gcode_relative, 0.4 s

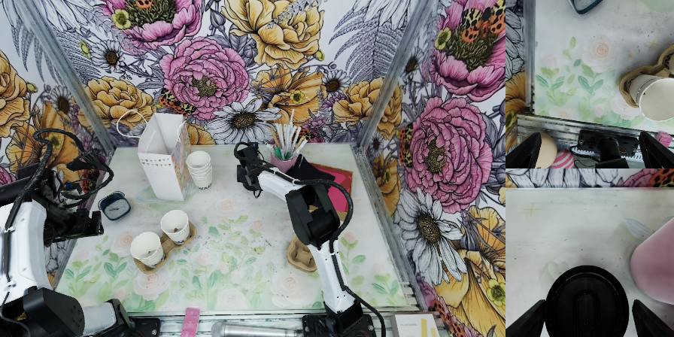R 535 -75 76, 69 0 -73, 0 -100 0, 84. L 203 400 227, 16 4 -99, 17 -99 -1, 94. Camera -135 -59 896, 64 -1 -77, -2 -100 0

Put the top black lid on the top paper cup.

T1 G91 G1 X-0.9 Y1.3 Z-0.7 A0.0 B0.0 C0.4 S56.4
T2 G91 G1 X0.0 Y0.0 Z0.0 A0.0 B0.0 C0.0 S94.2
